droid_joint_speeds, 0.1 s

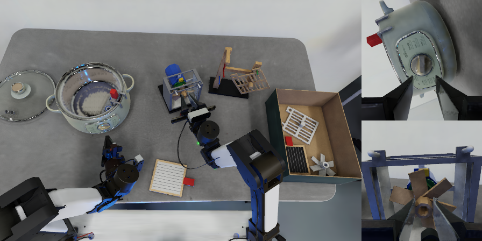R joints 31 121 45 79 7 4, 461 -68 107, 93 37 2, 37 -92 -9, 22. L joints -52 89 18 42 -71 80, 290 196 92, 92 35 -18, -27 23 -93, 29. Camera 15 -4 852, 42 -6 -90, -1 -100 6

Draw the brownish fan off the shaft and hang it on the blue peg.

[0.05, -0.24, -0.51, 0.23, 0.07, -0.01, 1.00, 0.00, 0.00, 0.00, 0.00, 0.00, 0.00, 0.66]
